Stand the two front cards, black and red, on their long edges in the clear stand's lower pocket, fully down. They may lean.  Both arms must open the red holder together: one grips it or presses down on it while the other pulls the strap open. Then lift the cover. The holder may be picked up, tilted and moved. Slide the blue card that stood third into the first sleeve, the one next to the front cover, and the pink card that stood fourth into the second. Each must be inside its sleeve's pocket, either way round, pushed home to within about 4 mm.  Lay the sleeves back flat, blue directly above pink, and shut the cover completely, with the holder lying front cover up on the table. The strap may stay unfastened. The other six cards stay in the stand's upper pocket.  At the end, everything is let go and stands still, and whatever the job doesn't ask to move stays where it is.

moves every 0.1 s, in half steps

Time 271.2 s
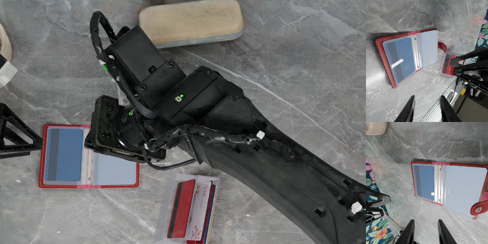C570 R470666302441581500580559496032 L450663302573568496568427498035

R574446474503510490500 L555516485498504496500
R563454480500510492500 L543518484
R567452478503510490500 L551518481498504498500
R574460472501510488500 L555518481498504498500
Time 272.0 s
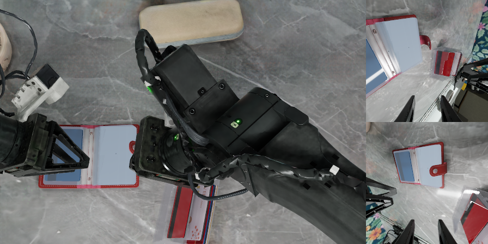C570 R487661294449586504585551491032 L466665296574567490566426493035

R570478470499510488500 L551516483498502498500
R574480470501510488500 L557514483500504498500
R564488474499508488500 L543516486
R572490470499510488500 L551518483498504498500
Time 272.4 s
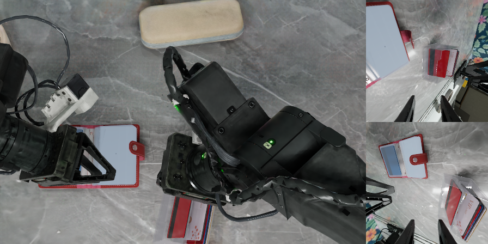C570 R497660288454589505588546488032 L476665292574566486565425489035

R574494470499510488500 L555518483498502496500
R566498472499510488500 L543518486
R561502475499510490500 L545516487498502498500
R553510479501508490500 L541514492498500498500
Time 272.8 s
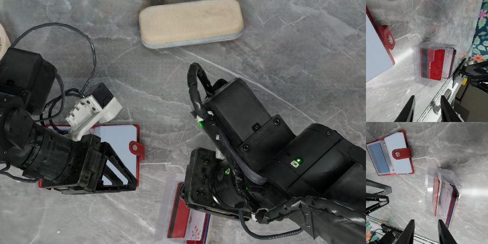C570 R505662283459591505590541485032 L483666289574565483564424488035

R558518475499508490500 L539516492498500498500
R547512483500508492500 L535516490
R530498496502506496500 L531516490498500498500
R516488503504506498500 L527514491
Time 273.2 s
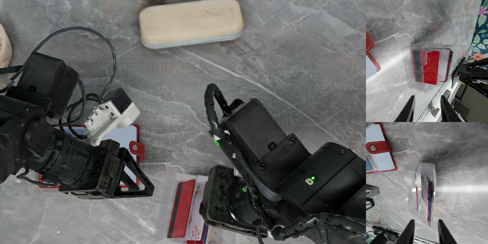C570 R511666280463593504591537483032 L488667287574565481564424487035

R512486507504504500500 L524514493498500498500
R510486505 L520512495
R512486503 L518512495500500498500
R512486503 L518514495
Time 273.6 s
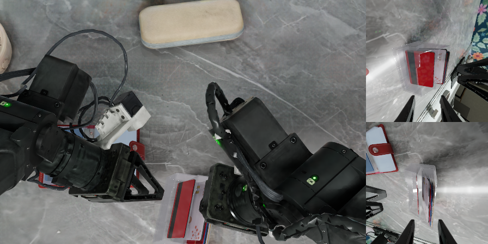C570 R511665280462593505591538483032 L492667286574565480563424486035

R510488501 L518514495498500498500
R508494498 L516514495
R506500496 L510514499
R504502496 L506514500
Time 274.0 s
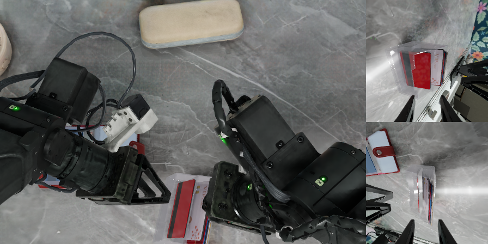C570 R512664281462592506591538483032 L494667285574564480562423485035

R502502496 L504514502
L502514500
L502514500
L502514500
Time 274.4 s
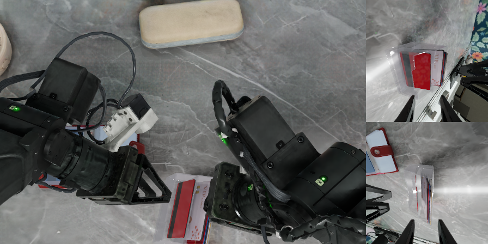C570 R512664280463593506591538482032 L494667285574564480562423486035

L502514500
L502512500
L502508500
L500508500
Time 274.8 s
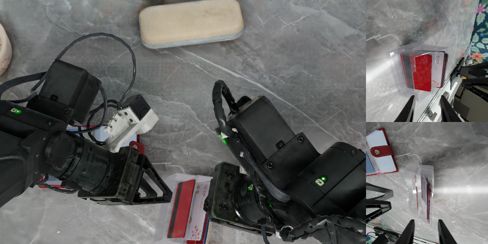C570 R512664280463593506591538482032 L494668285575564481562423486035

L500508498
L500508498
L498506498
L500506500
L500506500
L498506500
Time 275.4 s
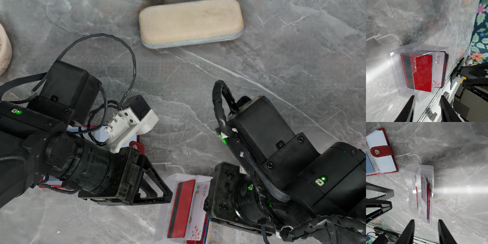C570 R512664280463593506591538482032 L494668285575564480562423486035

L500504500
hold
hold
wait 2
R496516506 L500514500
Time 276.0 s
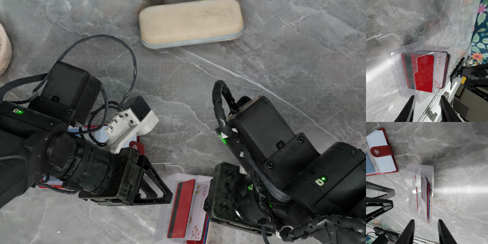C570 R512664280463593506591537482032 L494669285574564480562423487035

R491534510 L500530500
R489542511 L502546500
R485544511 L502550500
R487536511 L502536502
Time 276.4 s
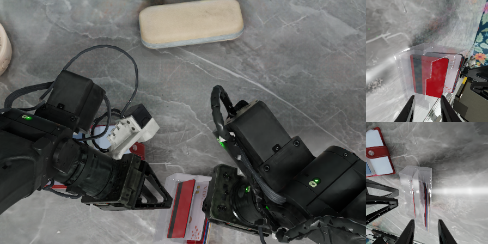C570 R512668281463593506591538482032 L494675284574564479563423488035

R487534511 L502526504
R487532509 L502520504506502498500
R490532507 L502518504
R492532506 L500518502
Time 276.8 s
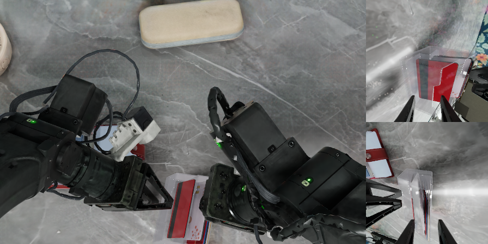C570 R511671282462592507591538482032 L494678285574564479563423487035

R492532506 L500518502
R492532504 L500516500
R492534504 L498514500
R492534502 L498510500
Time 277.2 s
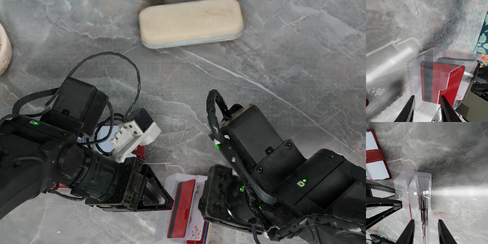C570 R510673282462592507590538481032 L494680285574564479563423487035

R490532501 L500506500
R492526502 L500504500
R492522502 L498504500
R492518502 L498504500
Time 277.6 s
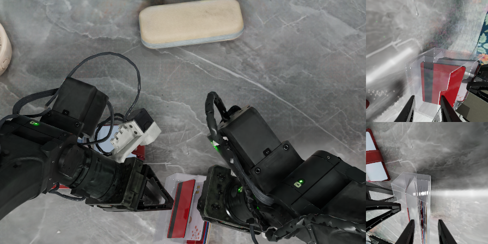C570 R510674282462592507590539481032 L494680285574564479562423487035

R494518500
R494518500
R494518500
R496516500
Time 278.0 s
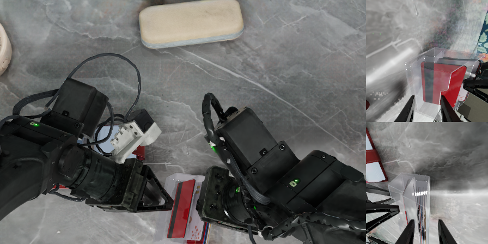C570 R510676282463593506591538481032 L494680285574564479562423485035

R496508500
hold
hold
hold
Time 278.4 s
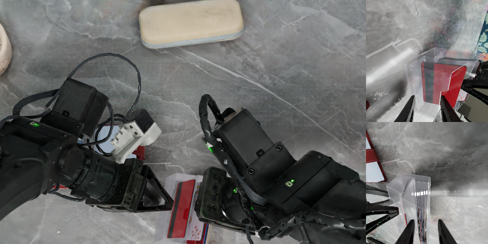C570 R509677282463593506591538482032 L494680285574564479562423485035

hold
hold
R504498500500502500489
R508498498500500500489
R510498499500500500488
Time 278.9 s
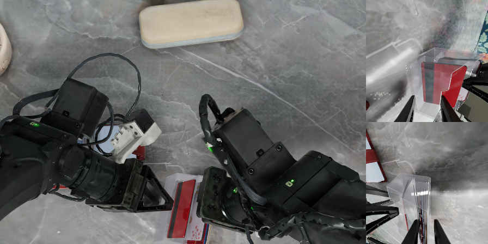C570 R509677282463593506591538482020 L494680285574564479562423485035

R512498497500500500493
R514498497500500500495
R516500493
R516500493
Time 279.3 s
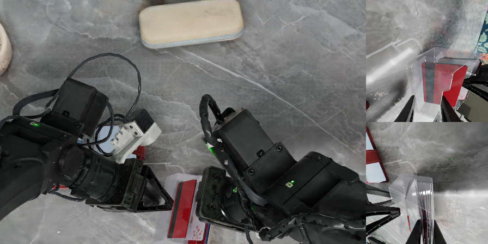C570 R509677283462592507590539482015 L494680285574564479562423485035

R517500491
R517498491
R515498491
R515500491
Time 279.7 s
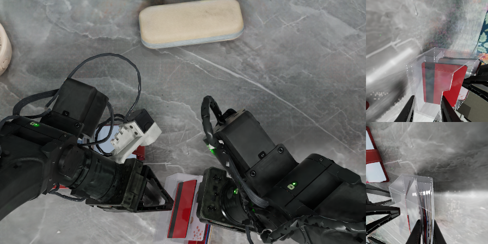C570 R509677283461592507590539483015 L494680285574563479562423485035

R515500491
R512500493
R510500497
R508500498
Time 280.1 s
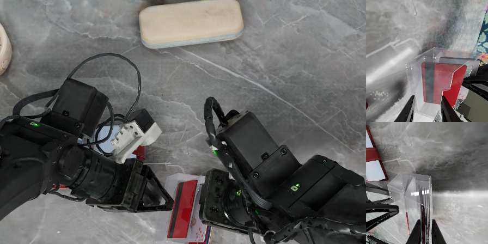C570 R510676282461592507590539483015 L494680285575563479561422485035

R506500498
R506500498
R504502500
hold
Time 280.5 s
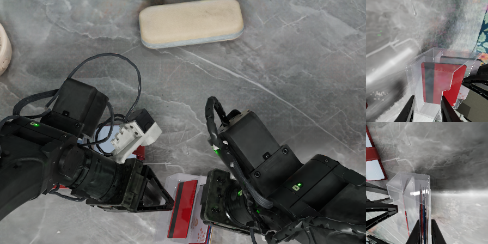C570 R510676282462592507590539483015 L495680285575563479561422485035

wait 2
R504496500
R508492500
R510486499
R512482499
R512480499
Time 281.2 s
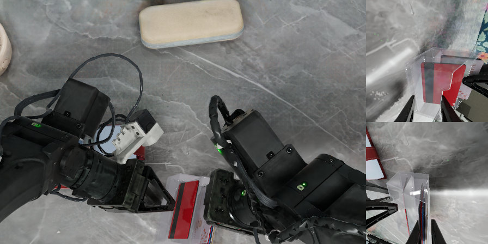C570 R511675281462592506591538482015 L495680285575563479561422485035

R512478501
R510478501
R512478501
R508482500
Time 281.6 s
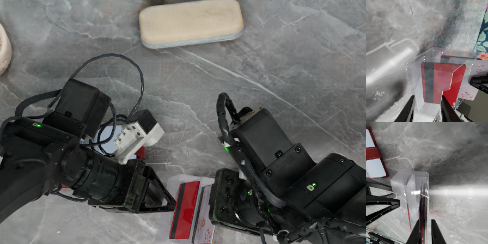C570 R513673281461592506590539483015 L495680285575563479561422485035

R508488500
R506492502
R504492502
R504492502
R504492502
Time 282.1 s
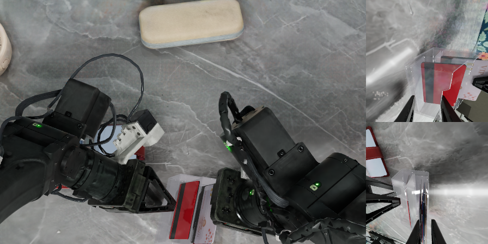C570 R513672281461592506590539483015 L495680285575563479561422485035

R504494502
R502496502
R498496504
R494498506
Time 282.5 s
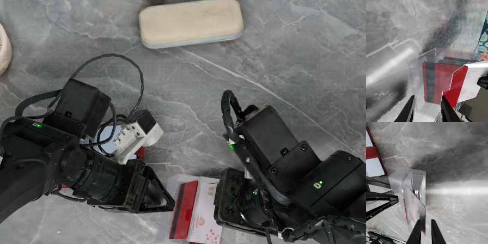C570 R514672281463593505591537482014 L495680285574564479562423484035

R494498506
R492498506
R492498506
R494494506502500502493
R494492504502500502493
R494492502500500500490
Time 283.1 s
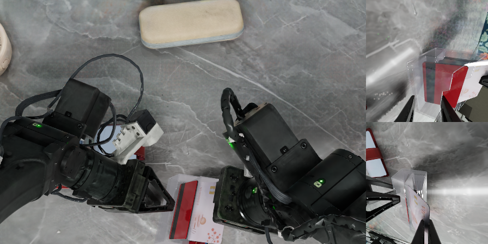C570 R514671281462592506591538482005 L495681285574564479562423484035

R492492500500500500494
R492492500
R494496496
R494492498
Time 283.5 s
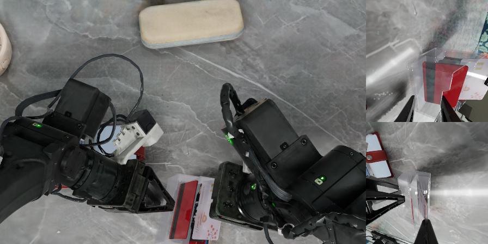C570 R513669282462592507591538482002 L495681285574564479562423485035

R492490498
R496484496
R496478496
R500466494
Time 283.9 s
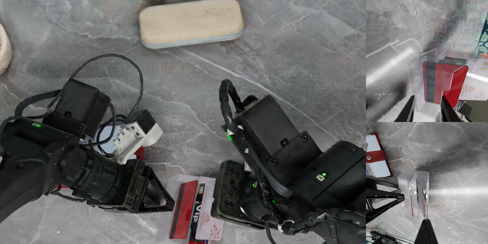C570 R514667282464593506591536481002 L495681285574564479562423485035

R502456494
R502446494 L502482498
R500438496502498506499 L504466498
R494450500502498508499 L498450500
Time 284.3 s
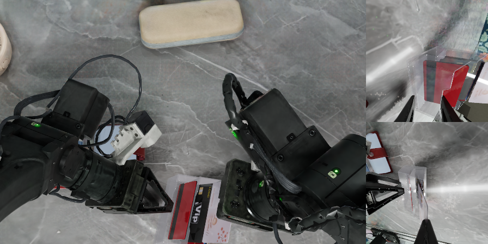C570 R516662281467594505592533481002 L494680284573564478563423487035

R490466501503498510499 L496438504
R486480501503498510499 L493430512508500496500
R484484503503498510499 L497432514510502495500
R484484505503498510499 L497440512512502495500
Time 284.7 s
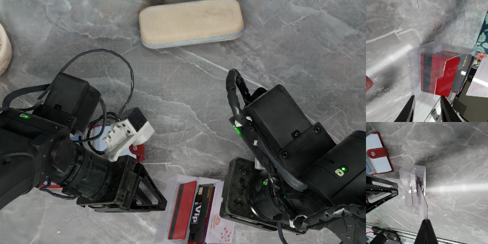C570 R517660280467594505592533480002 L492676284573564477564424490035

R482484505503498510499 L497448510512504495500
R484484505505498510499 L496452508510504495500
R484484507505498510499 L493450512512504495500
R486488505504498508499 L495448514512504495500
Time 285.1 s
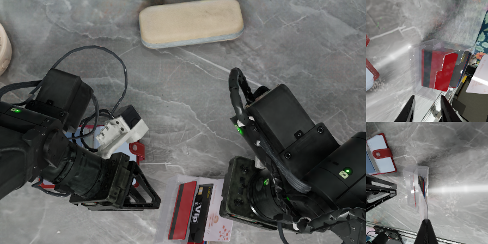C570 R516659281465594506592535481002 L489675284573564477564424491035

R490494503502498506499 L495448512514504495500
R492498502 L497450510514504495500
R496500502 L502456508512504495500
L505458510512502495500
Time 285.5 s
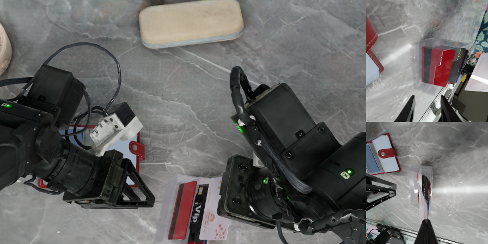C570 R515658281463593506591538482002 L488673285573564476564424490035

L509462511512502495500
L509462511514502495500
L509462511514502495500
L509462511514502495500
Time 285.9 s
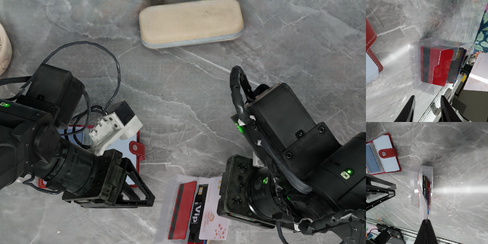C570 R515658281463593506591538482001 L488672285573565477564424489035

L509468511512502495500
L508480508508502496500
L506492502
L504500500
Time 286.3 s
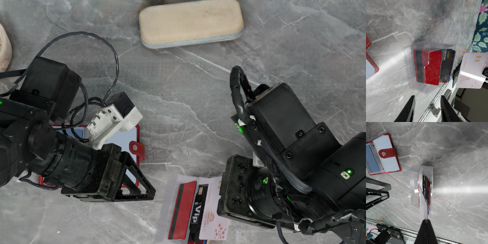C570 R515658281463593506591538482001 L488668286574564480563424486035

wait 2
R483478509500498504499 L490494507512508495506
R467454518499496510499 L477486515522514493506
R467458516499496510499 L479484513522514493500
R465474512495496510499 L469484516526516493509
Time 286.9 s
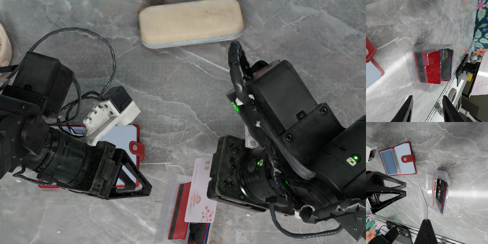C570 R510650285457589510588545485001 L486667288574564482560424475042

R466494506492494508499 L465484514533520492509
R455496513491492510499 L461482518539524490513
R447494519493492514499 L459482520541526490509
R445496521495492516499 L459482522543528488513
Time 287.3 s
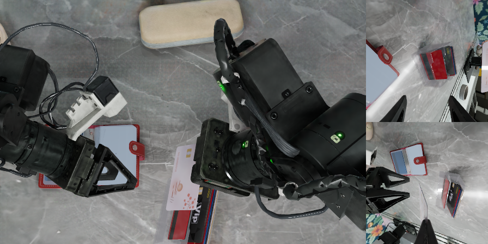C570 R504647289451587508586549486001 L480665292575565486554428456059

R443500523495492516499 L459484520543530488509
R439502525497492518499 L459488518543530488513
R436504526499490520499 L461492516543530488509
R434510526499490520499 L463496514541530488514
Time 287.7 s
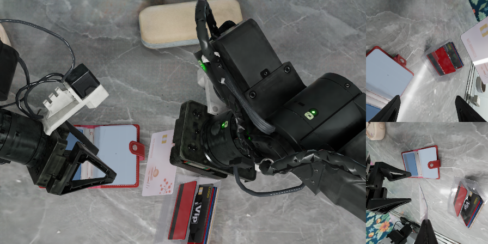C570 R496647294444583506582556488001 L473663295576564491544439433076

R432512526501490522499 L463500514539530486509
R430516528501490522499 L463502516539530486513
R428518526501490522499 L463508516537528486509
R426520528501490524499 L465514514535528486508
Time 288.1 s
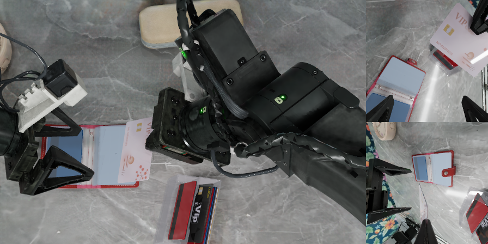C570 R488650299437578504577563491001 L466661299578563496531456416092

R426524528501490524499 L465516514535530486500
R426530526501490524499 L465516516535530486500
R426532528501490524499 L465516516535530486500
R426538526503490524499 L465520512535528484500
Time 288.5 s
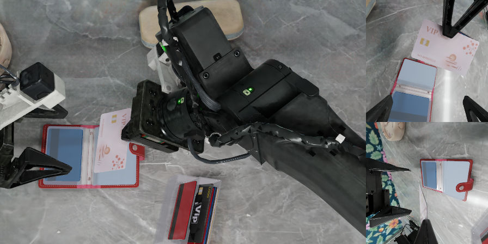C570 R480655303430572502572570495001 L460662303580561498517475405094

R429538524503490524499 L467520508531526484500
R443528517503492520499 L478518503521522487500
R451524513501494518499 L486518501515518489500
R457520510501494516499 L492516498509514488500
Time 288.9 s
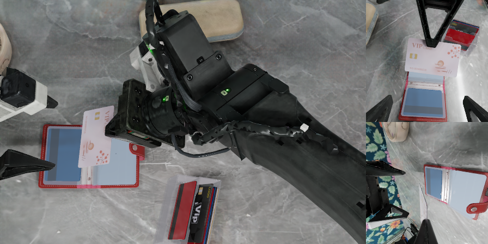C570 R474661307425567500567575497001 L455663305581559499506490401094

R461522510501496514499 L494518496505510488500
R466526506499496512499 L492520496501506488500
R470524502499496510499 L492518496499504490500
R472522500499496510499 L494518496497504490500
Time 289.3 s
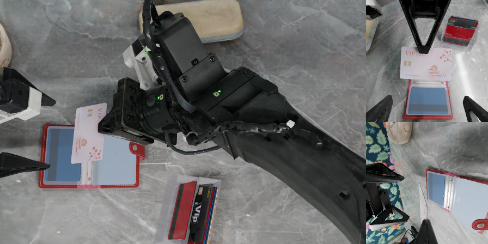C570 R471664309423564500564577498001 L454663306582557499501497400094

R474522499500496508499 L496516498497504490500
R474524497500496508499 L496518498495502490500
R476526497498496506499 L496518496493502490500
R480524495498496506499 L496518494490500491500
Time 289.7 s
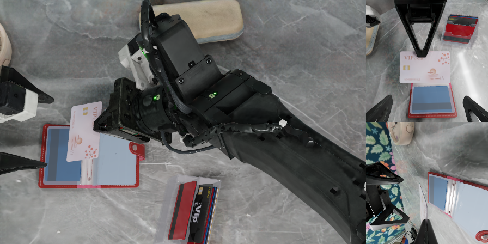C570 R469666310421562501562579499001 L453664307582557499498502400094

R482520493496496504499 L498516492488500491500
R484514493498496504499 L500516492486498491500
R486512493 L502516492486498491500
R486510493 L502516492486496491500
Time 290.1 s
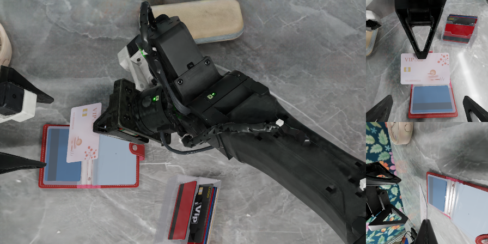C570 R469666310421561500561579499001 L453664307583556499498501400094

R486510491 L500514492488498493500
R488510493 L500508494490498495500
R492506496 L500504494494498498500
R496502498
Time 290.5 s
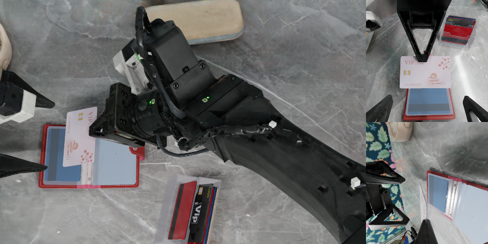C570 R467668309420561498561580500001 L453666306584553497499497400094

hold
hold
hold
hold
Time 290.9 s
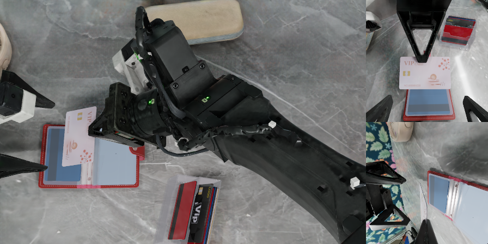C570 R467668309420560498560580500001 L453666306585553497499497400094

hold
hold
hold
hold
hold
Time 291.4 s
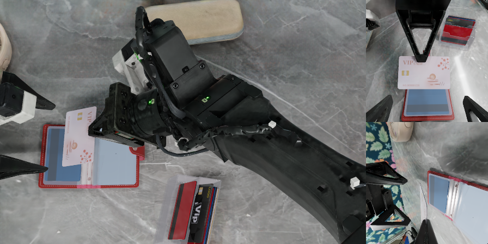C570 R467668309420560498560580500001 L453666305585553497499496400094

L508506504504498496500
L514512509504498494500
L516514509506498492500
L519508511506498494500
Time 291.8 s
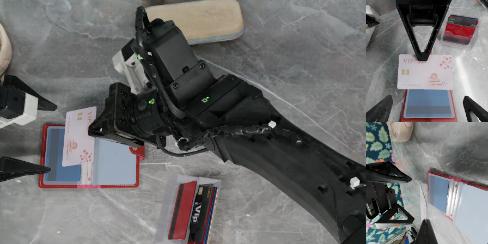C570 R467668309420560498560580500001 L453669306586552499501497400094

L522508509504498496500
L522506509
L526502507
L528502506504502498500
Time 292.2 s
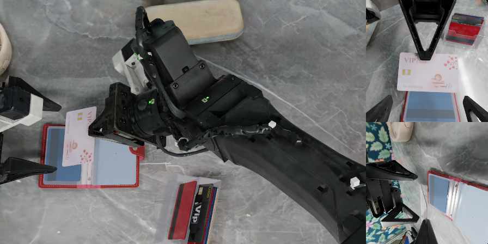C570 R467668309420560498560580500001 L454671307586551500503496400094

L528500504504502498500
L522496503506502498500
L518492505506502498500
L514488505506502498500
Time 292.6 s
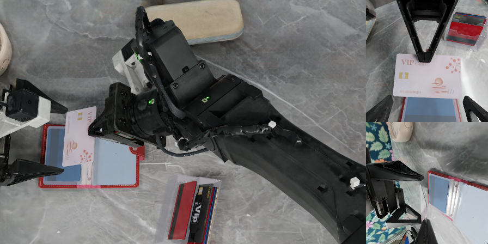C570 R467668309420560498560580500001 L456672307586551500503496400094

L512486505506504498500
L512486503506504498500
L512486503506504498500
L510486503
